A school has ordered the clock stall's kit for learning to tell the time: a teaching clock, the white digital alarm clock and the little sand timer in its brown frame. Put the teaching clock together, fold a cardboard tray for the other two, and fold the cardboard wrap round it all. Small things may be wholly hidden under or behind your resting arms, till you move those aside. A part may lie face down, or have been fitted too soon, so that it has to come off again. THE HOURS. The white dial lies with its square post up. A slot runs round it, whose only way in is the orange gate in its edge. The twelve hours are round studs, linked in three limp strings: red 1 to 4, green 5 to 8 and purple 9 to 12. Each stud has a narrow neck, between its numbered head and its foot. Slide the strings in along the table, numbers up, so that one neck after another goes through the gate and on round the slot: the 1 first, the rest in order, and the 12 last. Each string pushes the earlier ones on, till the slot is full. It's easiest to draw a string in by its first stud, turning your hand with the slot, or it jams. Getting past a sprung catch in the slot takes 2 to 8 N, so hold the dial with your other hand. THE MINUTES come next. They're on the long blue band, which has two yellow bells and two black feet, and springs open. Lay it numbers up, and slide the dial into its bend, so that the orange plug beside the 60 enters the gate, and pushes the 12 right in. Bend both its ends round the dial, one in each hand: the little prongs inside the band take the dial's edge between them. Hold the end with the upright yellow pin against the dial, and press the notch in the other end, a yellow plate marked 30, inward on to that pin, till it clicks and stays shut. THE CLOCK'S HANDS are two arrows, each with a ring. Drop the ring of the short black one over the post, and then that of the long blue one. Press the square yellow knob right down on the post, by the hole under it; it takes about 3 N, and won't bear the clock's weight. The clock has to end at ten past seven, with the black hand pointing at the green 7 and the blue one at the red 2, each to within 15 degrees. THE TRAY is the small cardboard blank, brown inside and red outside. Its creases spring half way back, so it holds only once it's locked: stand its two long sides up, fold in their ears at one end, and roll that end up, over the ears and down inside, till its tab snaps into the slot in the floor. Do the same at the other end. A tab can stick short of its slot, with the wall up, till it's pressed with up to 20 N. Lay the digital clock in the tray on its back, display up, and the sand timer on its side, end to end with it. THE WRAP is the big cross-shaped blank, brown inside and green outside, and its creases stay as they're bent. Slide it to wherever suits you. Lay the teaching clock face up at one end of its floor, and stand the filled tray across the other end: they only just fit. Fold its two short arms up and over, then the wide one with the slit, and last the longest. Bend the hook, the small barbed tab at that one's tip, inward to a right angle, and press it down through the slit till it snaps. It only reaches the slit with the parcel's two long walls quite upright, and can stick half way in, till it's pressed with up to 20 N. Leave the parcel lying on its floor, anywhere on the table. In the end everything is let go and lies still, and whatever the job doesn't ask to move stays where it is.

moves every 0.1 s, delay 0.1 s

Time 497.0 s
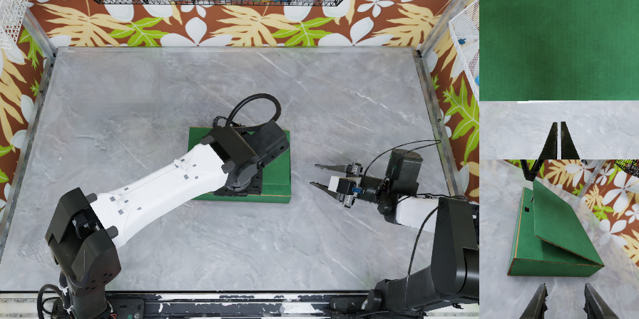C566 R542694325410523536521452585039 L497686315500598519600501496000

L501512526497500500500
L500519511496501501500
L502521494496503501500
L505522489497503500500
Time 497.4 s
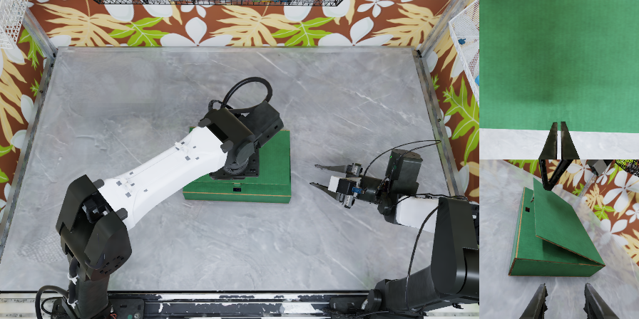C566 R542694325410524535521452585039 L495688324499598519600501499000

L505525489497503500500
L506523490498503499500
L507521492498503498500
L507521493498502498500
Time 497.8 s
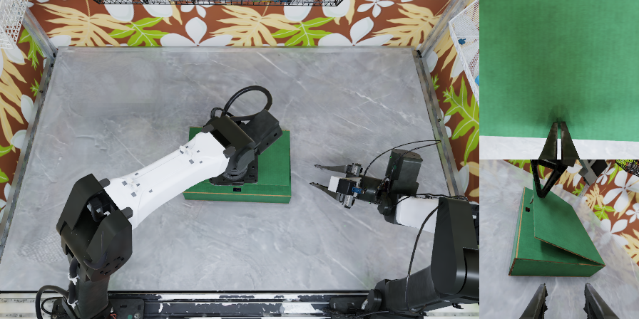C566 R542694325409524535521452585039 L495694323498598518600503499000

L507520493498502498500
L507520494499502498500
L507520493498502498500
L507520494498502499500
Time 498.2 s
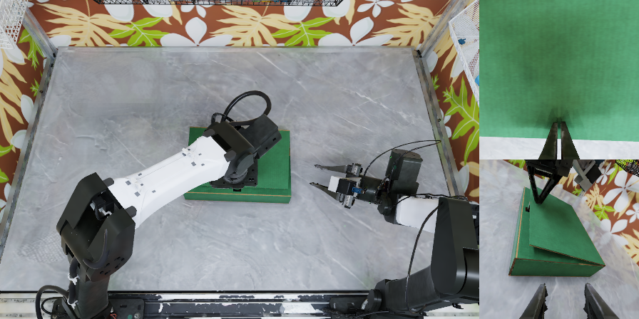C566 R542694325409524535521452585039 L495697322498598518600502498000

L507519494498502499500
L507519494498502499500
L505521492497502499500
L505523492497502500500
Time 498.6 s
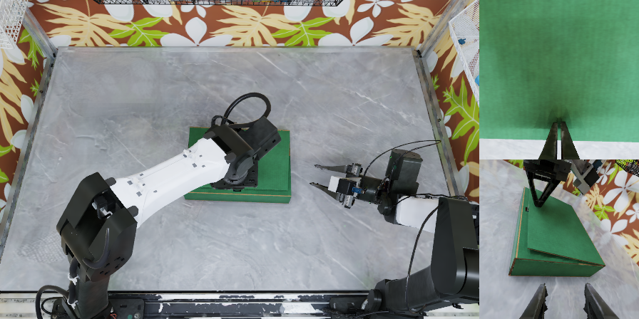C566 R542694325409524535521452585039 L495699323499598519600501498000

L505522492497502500500
L505521492497502500500
L505521492497502500500
L505521492497502500500
L505520492497502500500
L505520492497502500500
L505520492497502500500
L505520492497502500500
L505520492497502500500
L505520492497502500500
L505520492497502500500
L505520492497502500500
L505520492497502500500
L505520492497502500500
L505520492497502500500
L505520492497502500500
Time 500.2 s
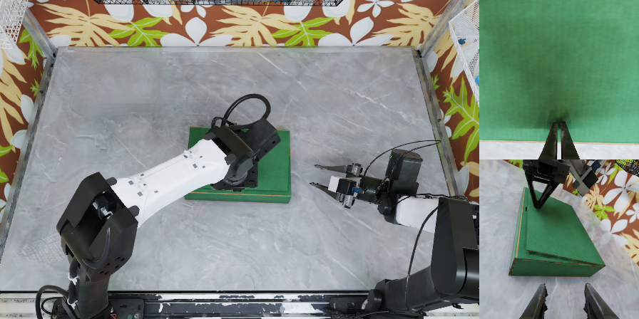C566 R542694325409524535521452585039 L495699323499598519600501498000

L505519492497502500500
L504515493497502500500
L503515493497502500500
L503515493496502500500
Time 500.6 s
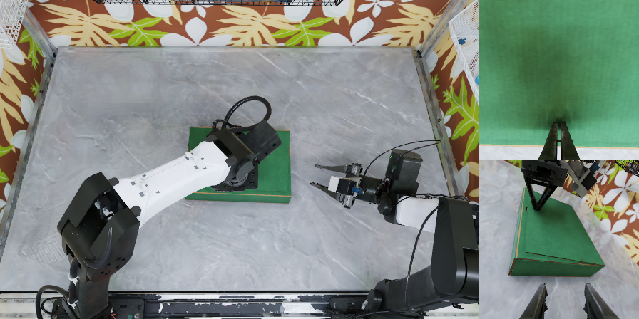C566 R542694325409524535521452585039 L496700323499598520600501498000

L503515494496501500500
L503515493496501500500
L503515493496501500500
L503515493496502500500
L503515493496502500500
L503515493496501500500
L503515493496501500500
R505495500500500500507 L502507496496501500500
R510490500500500500507 L500500499496501500500
R513485500500500500510 L500493499496501500500
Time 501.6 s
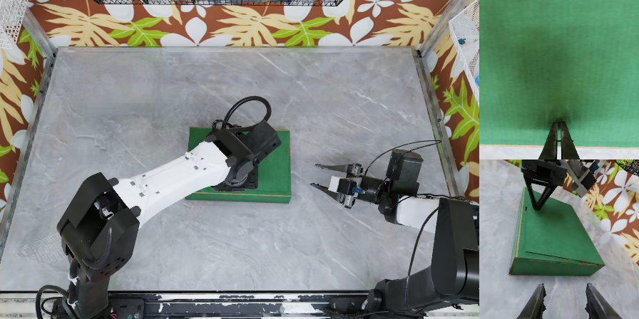C566 R544693326410524537522452585046 L496700323499598520600501498000

R513484498500499501507 L500486498496502500500
R512486494498498501511 L500471497497502500500
R512488492497498502508 L498458497
R506492491496498502500 L497464497
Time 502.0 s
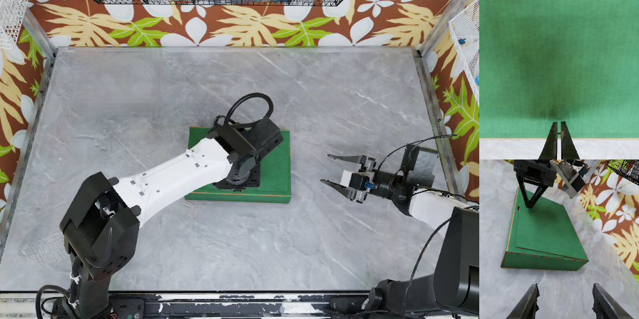C566 R549687327411524538522449583059 L498695323501598518600500496000

R500497490496497503500 L480473491498500501521
R497500491497497503500 L464480484497500502521
R497499495498498502500 L456478482498500502516
R498499497 L454471485500500500523
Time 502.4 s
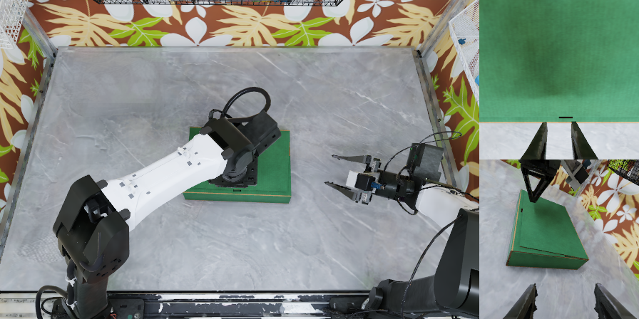C566 R550687325410524537521451584059 L491692320498599515600503496021

R499499499 L456470487501501499522
L458475486501501499512
L457477485500501499518
L458478484500501499518
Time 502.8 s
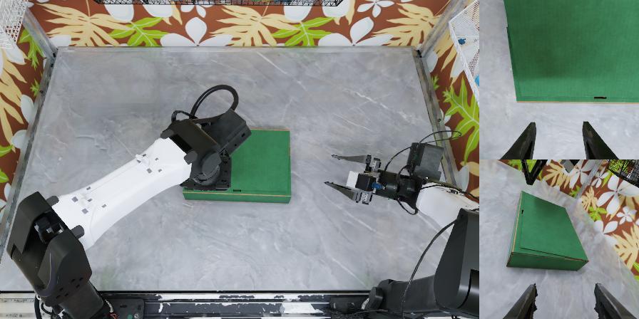C566 R550686325410523536521450584059 L478686316499599517600502497050

L460479485500501499509
L471482488
L475485489
L478487489
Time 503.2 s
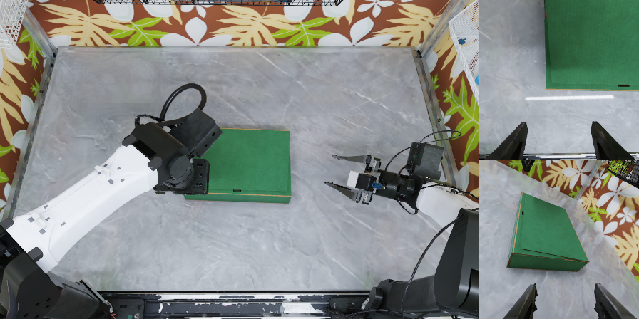C566 R550686325410523536521451585059 L469682314500598518600501497059

L477488489
L479487490
L482488490
L484489490
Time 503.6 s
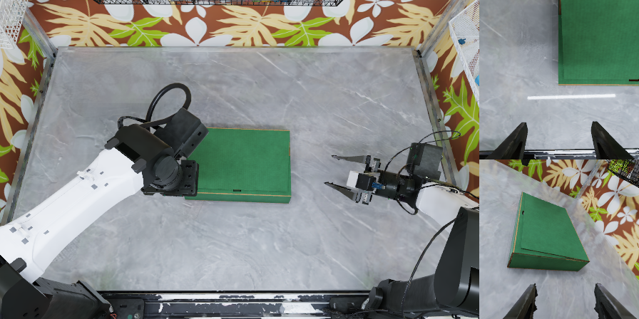C566 R550686325410523536521451585059 L464680312500598517600501497059

L486490491
L486490491
L486490491
L487490491
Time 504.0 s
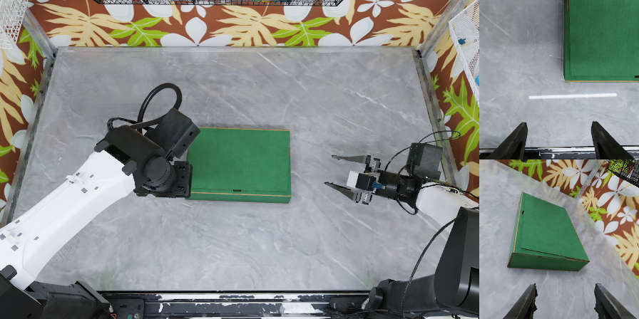C566 R550686325410523536521451585059 L461680311499599517600501497059

L490491493
L492492493
L494493494
L494493494
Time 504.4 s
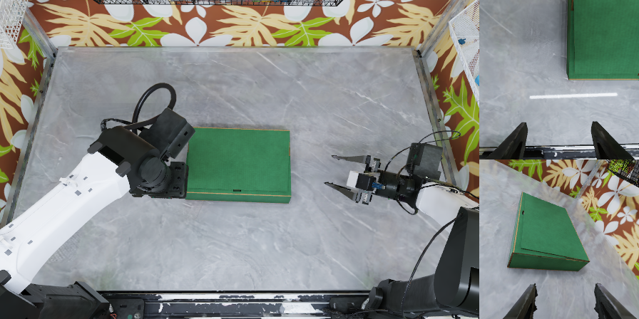C566 R550686325410523536521451585059 L460679311499599517600501496059

L494493494
L494493494
L495494495
L497496497
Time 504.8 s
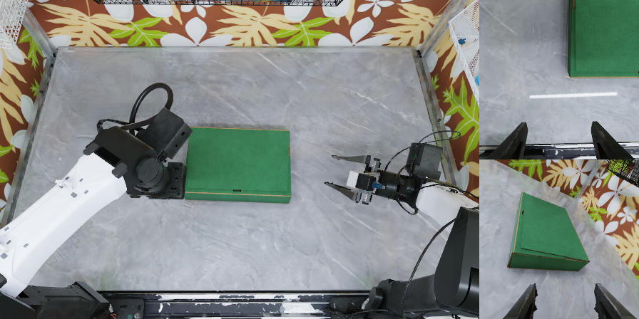C566 R550686325410523536521451585059 L458677310500598517600500496059

L499499498
hold
hold
hold
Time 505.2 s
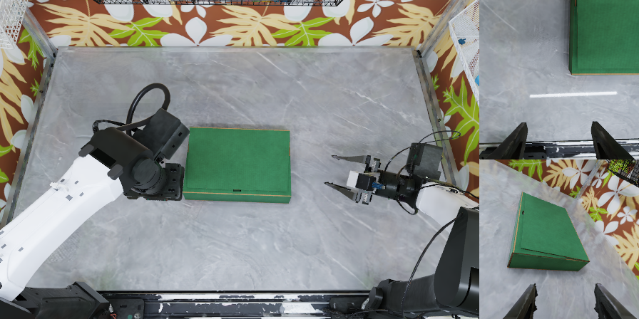C566 R550686325410523536521451585059 L458677309500599517600501496059

hold
hold
hold
hold
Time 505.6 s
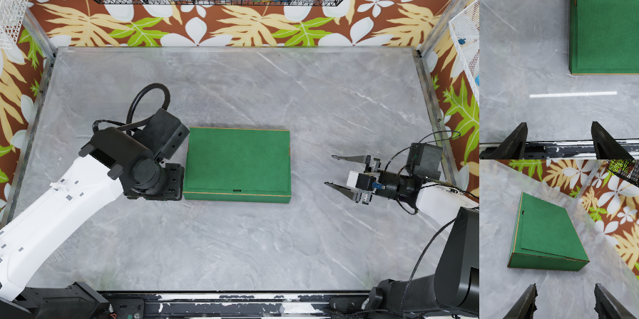C566 R550686325410523536521451585059 L458677309500599517600501496059

hold
hold
hold
hold
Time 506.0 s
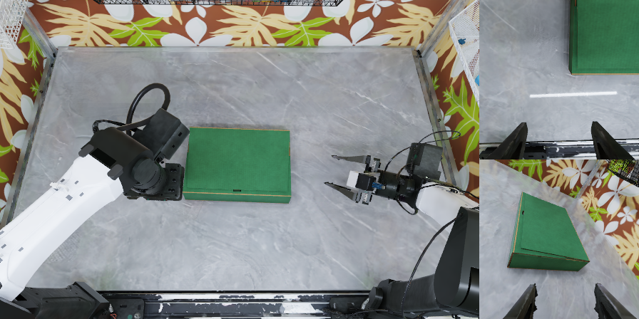C566 R550686325410523536521451585059 L458677309500599517600501496059

hold
hold
hold
hold
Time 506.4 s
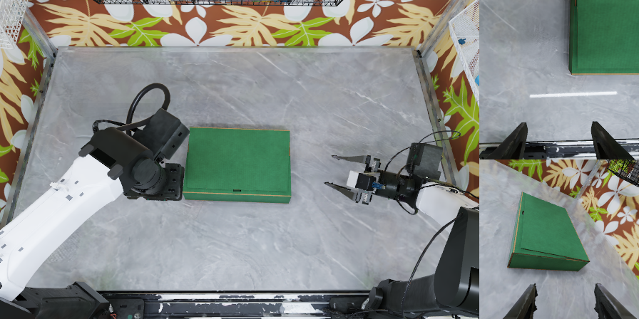C566 R550686325410523536521451585059 L458677309500599517600501496059

done
